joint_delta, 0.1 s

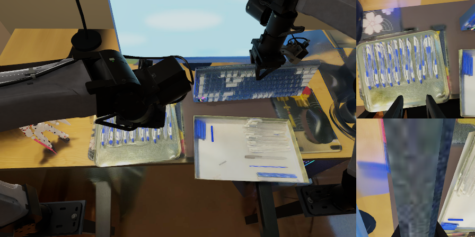R joints 26 124 120 -88 0 114, 362 -220 124, -6 -2 -100, -100 -3 6, 30. L joints -64 92 78 -62 -21 -55, 207 121 147, 43 -4 -90, -11 -99 -1, 33. Camera -70 77 595, 51 -7 -86, -7 -100 4

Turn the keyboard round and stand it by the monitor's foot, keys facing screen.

R522400458537526498495 L500500500500500500499
